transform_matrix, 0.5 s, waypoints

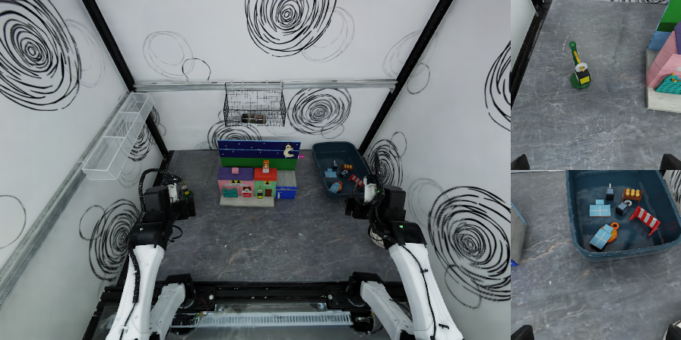R 265 -325 234, 76 -7 -64, -9 -100 0, 88. L 266 331 235, 76 8 -64, 10 -99 0, 88. Camera -128 55 890, 64 0 -77, -1 -100 0
right matrix: 0.641 -0.087 0.763 0.265 -0.054 -0.996 -0.069 -0.325 0.766 0.003 -0.643 0.234; gripper: 0.088
left matrix: 0.636 0.104 0.764 0.266 0.063 -0.995 0.082 0.331 0.769 -0.004 -0.639 0.235; gripper: 0.088

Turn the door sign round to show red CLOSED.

done
